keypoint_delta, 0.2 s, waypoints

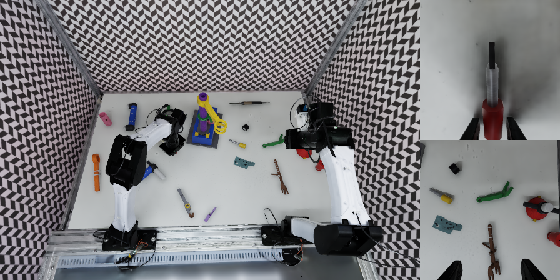R 324 698 400, -2 88 47, 100 0 5, 59. L -146 929 461, -1 100 1, 65 0 76, 28. Camera 943, 2 87 49, 100 -2 0

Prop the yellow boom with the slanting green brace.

R500500500500500500500500500 L500497500505499504499500497
